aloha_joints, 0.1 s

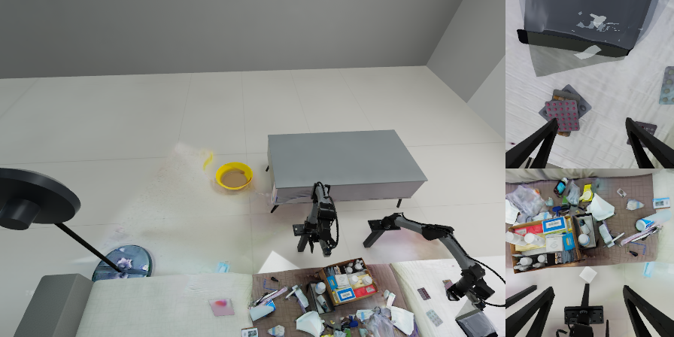R joints -13 77 99 -84 -7 -11, 273 -323 310, 47 0 -88, -2 -100 -1, 93. L joints 21 138 125 -64 0 -2, 488 468 63, 21 9 -97, 39 -92 0, 91. Camera 758 -725 1601, -65 4 -76, 6 100 0
[0.373, 2.413, 2.186, -1.119, -0.001, -0.029, 0.98, -0.232, 1.338, 1.722, -1.474, -0.114, -0.184, 1.00]

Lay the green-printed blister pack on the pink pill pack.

[0.312, 2.391, 2.185, -1.063, -0.036, -0.107, 0.98, -0.232, 1.338, 1.722, -1.474, -0.114, -0.184, 1.00]
